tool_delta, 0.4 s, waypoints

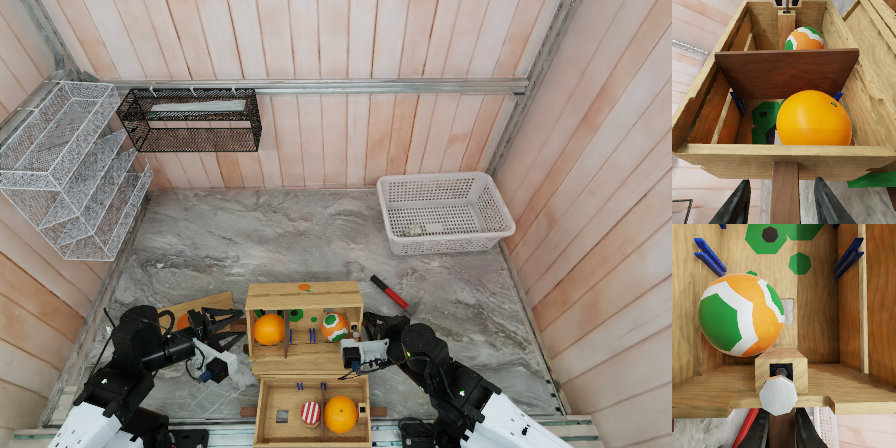R 70 723 328, -54 38 75, 4 -88 47, 16. L -200 699 307, 82 28 49, -3 88 -47, 43. Camera 882, 0 77 63, 100 0 0

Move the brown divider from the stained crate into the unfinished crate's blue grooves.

R500500500500500500484 L500500500500500500457
